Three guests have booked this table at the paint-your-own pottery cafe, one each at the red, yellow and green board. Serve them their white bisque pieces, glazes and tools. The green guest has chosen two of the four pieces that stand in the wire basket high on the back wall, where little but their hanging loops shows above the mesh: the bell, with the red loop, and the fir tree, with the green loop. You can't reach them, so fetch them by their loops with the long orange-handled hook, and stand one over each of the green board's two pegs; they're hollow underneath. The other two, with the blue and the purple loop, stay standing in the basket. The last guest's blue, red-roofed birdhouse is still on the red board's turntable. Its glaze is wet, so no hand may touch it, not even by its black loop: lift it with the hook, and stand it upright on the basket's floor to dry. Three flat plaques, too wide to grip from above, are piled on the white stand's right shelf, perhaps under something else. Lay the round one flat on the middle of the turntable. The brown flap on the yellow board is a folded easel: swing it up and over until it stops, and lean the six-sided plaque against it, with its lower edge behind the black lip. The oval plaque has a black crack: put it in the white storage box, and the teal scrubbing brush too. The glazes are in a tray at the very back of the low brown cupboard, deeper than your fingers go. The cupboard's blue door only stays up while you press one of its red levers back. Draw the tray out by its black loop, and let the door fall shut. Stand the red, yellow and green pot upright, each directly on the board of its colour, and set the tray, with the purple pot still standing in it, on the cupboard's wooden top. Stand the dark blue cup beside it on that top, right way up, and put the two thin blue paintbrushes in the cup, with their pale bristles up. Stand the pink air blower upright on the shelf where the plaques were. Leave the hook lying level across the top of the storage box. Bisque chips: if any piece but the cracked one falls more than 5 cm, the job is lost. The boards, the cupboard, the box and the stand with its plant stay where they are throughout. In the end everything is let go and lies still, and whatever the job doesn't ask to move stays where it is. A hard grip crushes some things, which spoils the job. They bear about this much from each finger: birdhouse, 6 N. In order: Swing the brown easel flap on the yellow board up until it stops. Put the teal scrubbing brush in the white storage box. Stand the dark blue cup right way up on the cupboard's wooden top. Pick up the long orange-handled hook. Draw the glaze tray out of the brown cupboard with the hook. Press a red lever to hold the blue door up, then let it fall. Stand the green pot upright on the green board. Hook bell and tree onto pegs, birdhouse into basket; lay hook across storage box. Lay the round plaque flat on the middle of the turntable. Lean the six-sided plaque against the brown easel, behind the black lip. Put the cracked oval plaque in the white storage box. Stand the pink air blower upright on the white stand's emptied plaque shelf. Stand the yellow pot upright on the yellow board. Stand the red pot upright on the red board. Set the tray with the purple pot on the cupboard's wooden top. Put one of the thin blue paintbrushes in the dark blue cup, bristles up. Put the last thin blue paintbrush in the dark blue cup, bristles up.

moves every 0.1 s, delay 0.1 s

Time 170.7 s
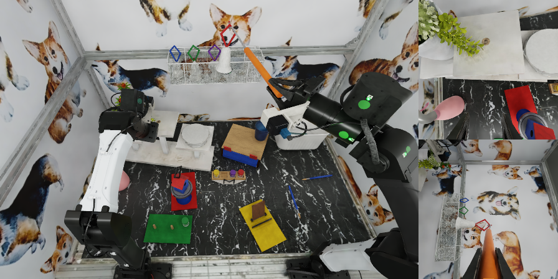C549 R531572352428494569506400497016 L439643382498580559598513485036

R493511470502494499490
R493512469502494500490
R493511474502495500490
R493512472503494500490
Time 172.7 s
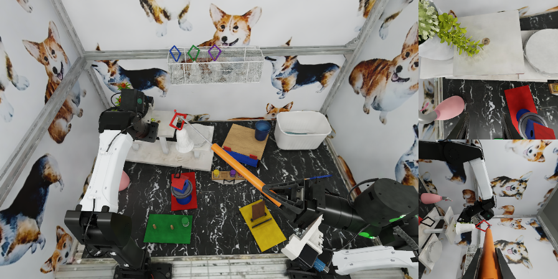C549 R523598301405494530507400500016 L439643382498580559598513485036

R488515479502494503490
R486517478502494503490
R484516478502494505490
R486515479502494504490
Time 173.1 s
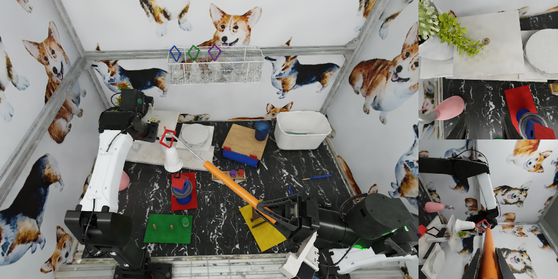C549 R520606292402492521508400500016 L439643382498580559598513485036

R483518479502493503490
R480518480502493504490
R478522478502492503490
R477528479501492502490
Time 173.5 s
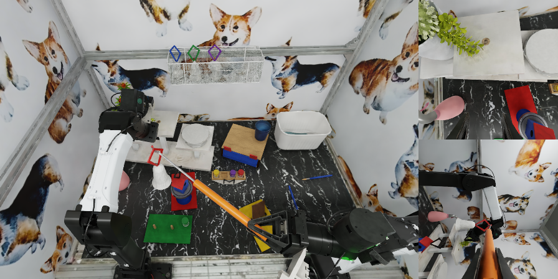C549 R515613288402492515508400500016 L439643382498580559598513485036

R477529481500493501490
R478529483499493501490
R478531487498495499490
R478534491497496498490
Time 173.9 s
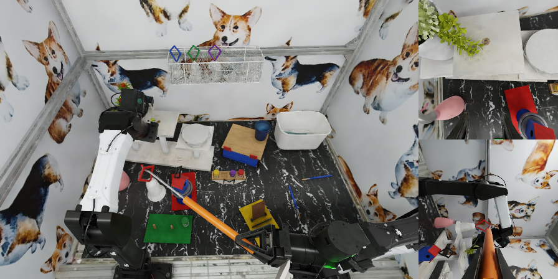C549 R509623284401494510506400500016 L439643382498580559598513485036

R480532495497497497490
R482532497496497496490
R482534498495497495490
R485529497495497495490
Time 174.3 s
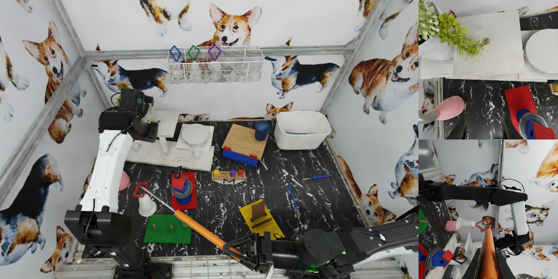C549 R504635283400501509500400503016 L439643382498580559598513485036

R487530496495497494490
R489527496495497493490
R490527497495498493490
R492523497496498494490
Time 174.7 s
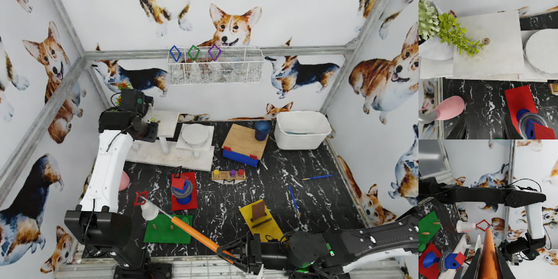C549 R501643283401507507493401508016 L439643382498580559598513485036

R493523497496498494490
R494523498497498494490
R494523499497499493490
R494523498497499493490
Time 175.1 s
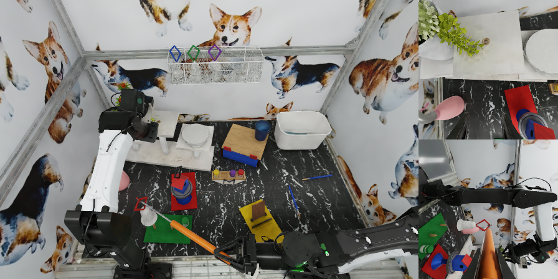C549 R499646283401511506490401512016 L439643382498580559598513485036

R495522498497499493490
R495522499497499493490
R496521499498499493490
R496519499498499494490
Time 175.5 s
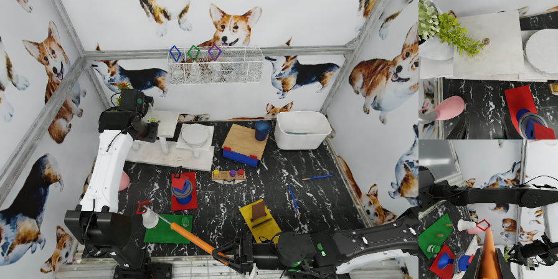C549 R498650283401515506486402515016 L439643382498580559598513485036

R496517499499499495490
R496514499499499496490
R497513499500499496490
R498512498500499497490
